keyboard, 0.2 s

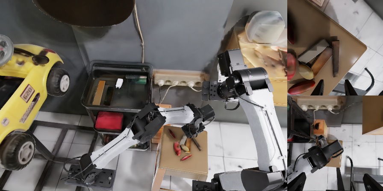R 257 603 455, 6 88 48, 99 0 -11, 95. L 232 992 492, 17 98 10, 89 -19 42, 34. Camera 920, -3 79 61, 100 3 0

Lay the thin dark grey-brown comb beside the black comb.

L> d6 s2
